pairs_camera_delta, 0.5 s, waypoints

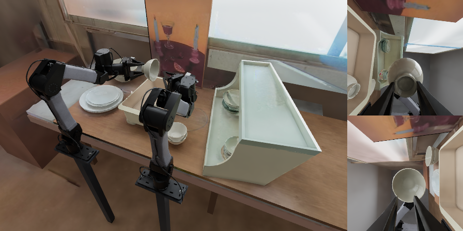R -37 -185 1025, -60 -62 50, -11 69 72, 34. L -155 -232 1078, 100 -5 6, 0 -79 -62, 46. Camera 850, -1 -73 -68

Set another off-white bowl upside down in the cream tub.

R: position x=+27 y=+85 z=+0 rotation rx=-15.3 ry=+13.1 rz=-18.7 grip=+1 | L: position x=-5 y=-9 z=-12 rotation rx=+13.9 ry=-15.3 rz=+17.6 grip=-46
